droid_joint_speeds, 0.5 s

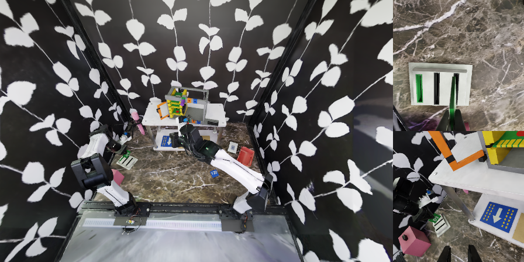R joints 55 87 92 -27 7 32, 288 65 371, 63 68 -37, 51 -73 -46, 19. L joints 25 100 82 -66 10 44, 319 424 124, 17 -12 -98, -34 -94 6, 3. Camera -125 -57 908, 64 0 -77, 2 -100 2

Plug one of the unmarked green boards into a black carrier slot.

[0.00, 0.00, 0.00, 0.01, 0.01, -1.03, 0.80, 0.11, 0.39, 0.50, -0.12, -0.25, 0.20, 1.00]
